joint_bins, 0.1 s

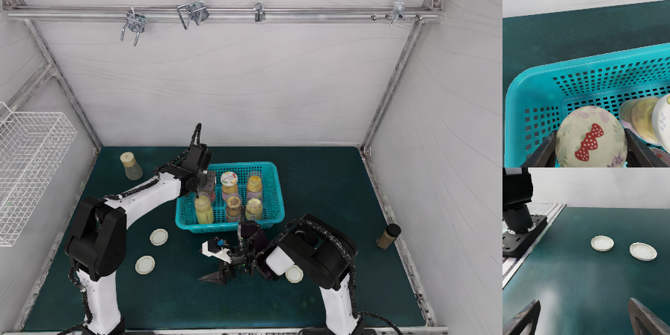R joints 45 113 37 53 -49 -17, 200 80 74, -10 96 -27, 99 10 -2, 83. L joints -28 113 87 -27 -15 -17, 474 97 131, 64 -5 -77, -10 -100 -2, 58. Camera -127 -50 895, 65 -2 -76, -1 -100 1

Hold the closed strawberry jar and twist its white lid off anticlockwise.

128 128 128 128 128 128 230 128 128 129 125 128 128 102
